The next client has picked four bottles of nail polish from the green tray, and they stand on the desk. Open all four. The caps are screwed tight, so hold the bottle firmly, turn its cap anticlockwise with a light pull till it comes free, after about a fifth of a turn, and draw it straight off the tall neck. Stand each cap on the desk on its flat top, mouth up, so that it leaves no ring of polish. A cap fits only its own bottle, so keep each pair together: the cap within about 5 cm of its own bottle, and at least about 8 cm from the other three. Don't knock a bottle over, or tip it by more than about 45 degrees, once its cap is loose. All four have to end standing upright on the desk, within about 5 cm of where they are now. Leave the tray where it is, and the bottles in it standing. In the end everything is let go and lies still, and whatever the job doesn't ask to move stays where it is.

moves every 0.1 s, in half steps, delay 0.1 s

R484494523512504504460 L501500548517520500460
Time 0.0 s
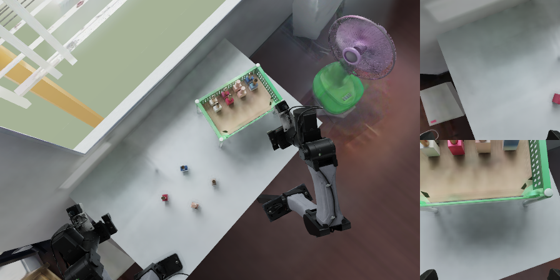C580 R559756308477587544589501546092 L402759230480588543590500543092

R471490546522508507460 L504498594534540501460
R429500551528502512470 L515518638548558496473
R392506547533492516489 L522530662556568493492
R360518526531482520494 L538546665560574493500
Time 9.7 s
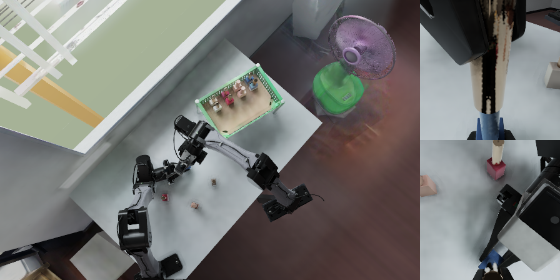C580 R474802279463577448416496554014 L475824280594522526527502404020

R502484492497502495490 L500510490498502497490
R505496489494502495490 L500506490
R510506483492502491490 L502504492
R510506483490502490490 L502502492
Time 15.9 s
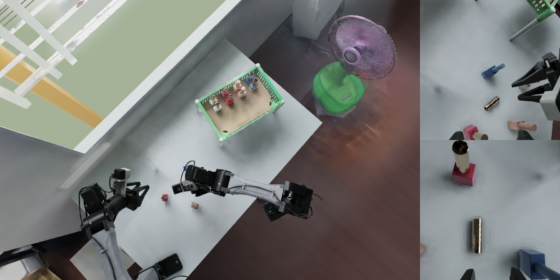C580 R476809262445583497474487596031 L438778260559563551581449470045

R511534502497506485500 L490506500
R513534501499504484500 L490506500
R512534499499504484500 L488506501
R512530499498504487500 L491504501
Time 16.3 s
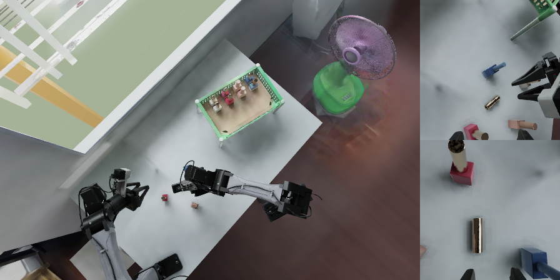C580 R476810262447585497476488596031 L437778259558563551581449470045

R511520498499502491500 L494504502
R505508497 L497504502
R501504497
R501502497
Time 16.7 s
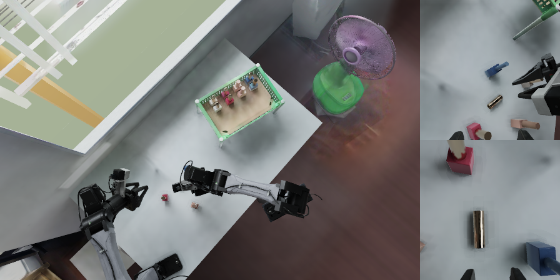C580 R477813262450587497477490597031 L436779259557564551582450471045

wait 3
R489510491492498506500
R475518481485494510500
R474534476482494510500
R474544476481494508500
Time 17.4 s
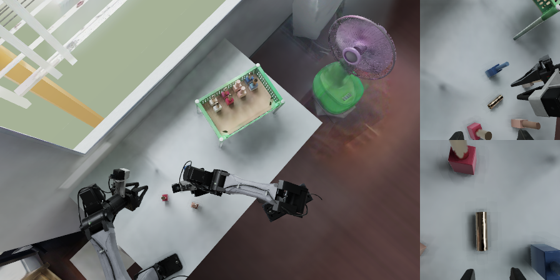C580 R476815261450587495476492597031 L436779259557564551582451471045

R478548479483494504500
R481550479486494500500
R485550486491494497500
R486542490495494496500
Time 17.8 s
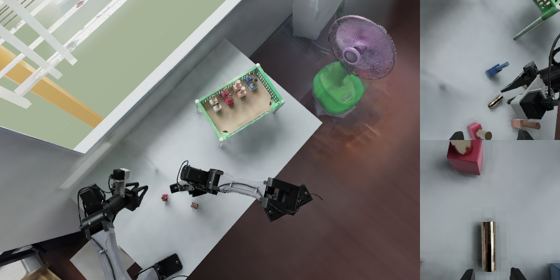C580 R474823259453588489475498597031 L436779259557564551582451471045

R488528493498496497500
R490516500502496499500
R491504501
R492500503
